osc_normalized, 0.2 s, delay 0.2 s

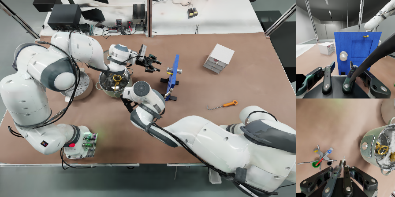R 226 102 147, 18 15 -97, 79 56 24, 6. L 463 -57 205, -20 -94 -28, -98 21 0, 56. Camera -51 22 935, 35 1 -94, 0 -100 -1

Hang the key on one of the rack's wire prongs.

[0.002, -0.007, -0.048, 0.001, -0.002, -0.011, 1.00, 0.000, 0.000, 0.000, 0.000, 0.000, 0.000, -0.31]
